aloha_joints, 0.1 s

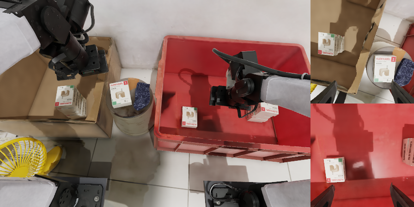R joints 7 95 47 -25 6 13, 323 -240 177, 31 -7 -95, -12 -99 3, 84. L joints -12 91 79 -64 -7 -26, 332 209 325, 28 7 -96, 26 -97 0, 83. Camera 46 6 730, 43 1 -90, 3 -100 0
[-0.218, 1.586, 1.376, -1.110, -0.124, -0.461, 0.90, 0.116, 1.656, 0.823, -0.444, 0.110, 0.220, 0.91]

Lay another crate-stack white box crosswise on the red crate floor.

[-0.145, 1.553, 1.337, -1.079, -0.081, -0.366, 0.91, 0.022, 1.583, 0.878, -0.531, 0.071, 0.106, 0.92]
